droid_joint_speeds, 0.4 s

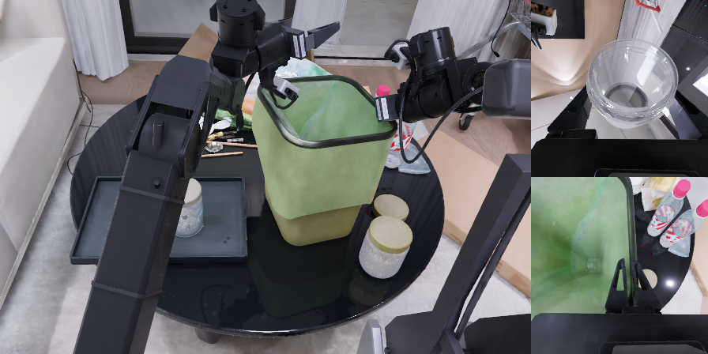R joints 28 130 -121 26 -12 5, 529 -70 280, 70 22 -68, 31 -95 0, 7. L joints -15 133 -103 -47 -37 159, 578 76 424, 61 -78 13, 78 58 -23, 86. Camera -130 191 719, 73 -5 -68, -1 -100 6

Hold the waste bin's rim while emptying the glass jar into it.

[0.00, 0.00, 0.00, 0.00, 0.00, 0.00, 1.00, 0.00, 0.01, 0.00, -0.02, -0.01, -1.45, 0.38]
